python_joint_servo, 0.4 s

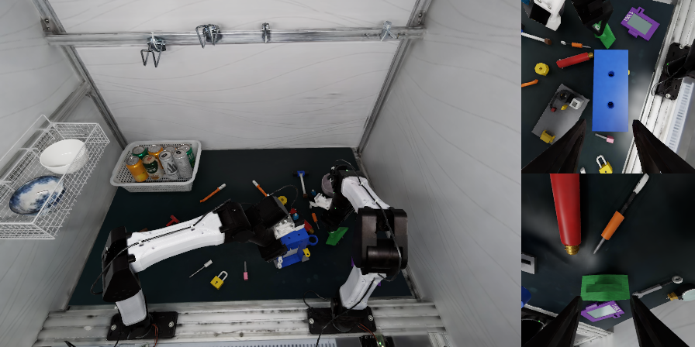R joints -5 99 72 -64 2 -49, 299 -334 75, -3 -5 -100, 71 -71 1, 63. L joints -67 105 95 -51 2 5, 179 -117 180, 16 -48 -87, -95 -31 0, 60. Camera -138 -58 879, 65 -1 -76, -2 -100 -1
right.servo_j([-0.082, 1.729, 1.253, -1.121, 0.041, -0.858])
right.gripper.move(0.063)
left.servo_j([-1.175, 1.828, 1.664, -0.883, 0.035, 0.091])
left.gripper.move(0.060)

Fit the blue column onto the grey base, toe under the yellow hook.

right.servo_j([-0.082, 1.729, 1.253, -1.121, 0.041, -0.856])
right.gripper.move(0.064)
left.servo_j([-1.180, 1.891, 1.634, -0.784, 0.030, 0.089])
